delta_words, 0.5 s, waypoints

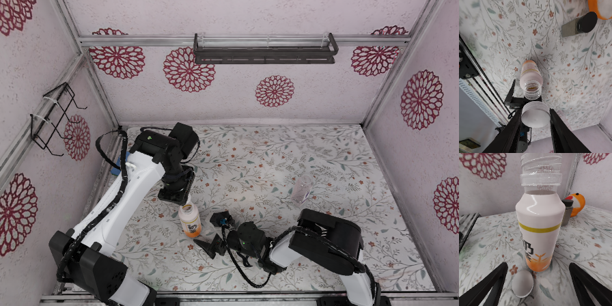R -82 811 350, -88 22 42, 43 0 90, 90. L -133 645 376, 6 99 11, 23 -12 97, 38. Camera 878, 0 77 64, 100 0 0

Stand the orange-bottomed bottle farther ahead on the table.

R left 40 up 1 away 21 tipaway 3 tipleft 6 open 1 L right 0 tipaway 0 close 11
